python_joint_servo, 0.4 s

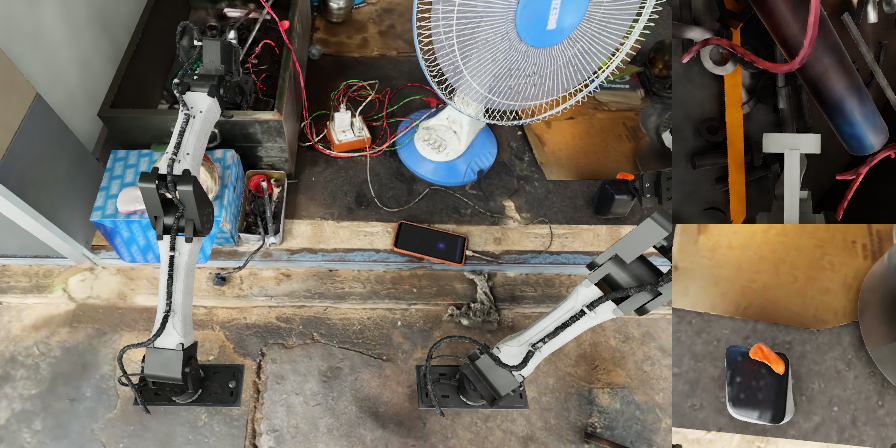R joints -55 128 122 -55 -30 -57, 376 -674 163, 65 -6 -76, 11 -98 17, 93. L joints -5 152 154 -49 2 -69, 657 216 133, 68 -9 -73, 64 -41 65, 28. Camera -109 -33 855, 49 2 -87, 1 -100 -2
right.servo_j([-0.960, 2.232, 2.125, -0.959, -0.519, -1.000])
right.gripper.move(0.093)
left.servo_j([-0.084, 2.649, 2.695, -0.863, 0.029, -1.210])
left.gripper.move(0.028)

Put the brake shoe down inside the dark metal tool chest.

right.servo_j([-0.961, 2.250, 2.120, -1.042, -0.520, -1.001])
right.gripper.move(0.094)
left.servo_j([-0.075, 2.629, 2.670, -0.859, 0.009, -1.191])
left.gripper.move(0.000)
